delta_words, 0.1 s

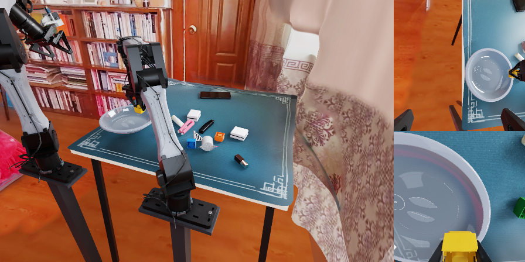R -230 420 841, 0 100 1, 90 0 -43, 31. L -509 212 874, 35 82 45, 92 -21 -33, 95. Camera 515, 0 54 84, 100 0 0

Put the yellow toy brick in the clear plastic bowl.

R left 22 down 14 away 1 cw 2 close 31 L right 0
